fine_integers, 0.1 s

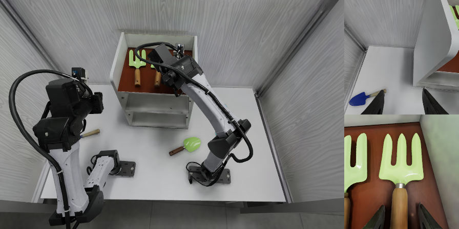R 313 -45 344, 69 -10 -72, -11 -99 3, 43. L 172 252 370, 81 10 -58, 12 -99 0, 49. Camera -183 -45 904, 49 2 -87, 7 -100 2
31316,-4528,34443,28444,-1393,11552,4342,17189,25234,36972,-27348,-1626,-14150,4903

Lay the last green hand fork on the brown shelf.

30101,-4236,35778,28457,-1542,11777,4484,17188,25235,36950,-27348,-1622,-14152,5038
